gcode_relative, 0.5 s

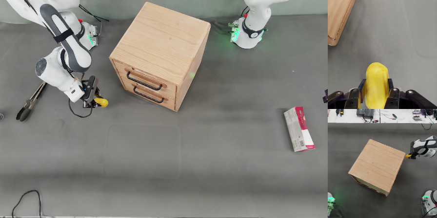R 439 178 77, 5 35 -94, 99 -17 -1, 40. Camera 848 541 1043, -34 -2 -94, 3 100 -3

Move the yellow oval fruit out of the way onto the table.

G91 G1 X-21.0 Y-40.3 Z-13.6 A0.1 B0.0 C-17.1 S0.5
